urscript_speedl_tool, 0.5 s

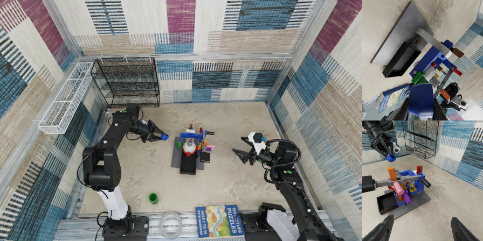R 250 691 399, -74 21 63, 65 1 76, 73. L -111 733 477, 77 64 7, 49 -66 57, 27. Camera 915, -2 79 62, 100 2 0

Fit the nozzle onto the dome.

speedl(in_tool([0.000, 0.000, 0.000, 0.00, 0.00, 0.00]), a=5) # right
rq_move(51) # right
speedl(in_tool([-0.069, -0.045, -0.039, -0.13, -0.12, -0.66]), a=5) # left
rq_move(255) # left
